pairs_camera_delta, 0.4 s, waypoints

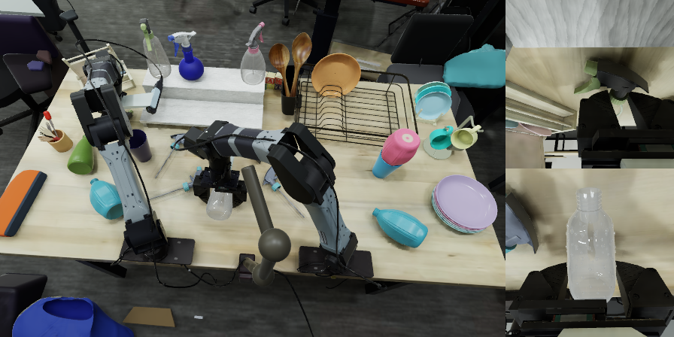R -96 97 887, -5 68 74, 99 12 -3, 70. L -507 -178 1050, -39 43 81, -8 86 -50, 28. Camera 849, 1 -49 -87

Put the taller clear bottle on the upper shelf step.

R: position x=-9 y=-28 z=-17 rotation rx=+6.0 ry=-7.0 rz=-0.6 grip=-40 | L: position x=+35 y=-2 z=-53 rotation rx=-3.0 ry=+7.1 rz=-2.6 grip=-28
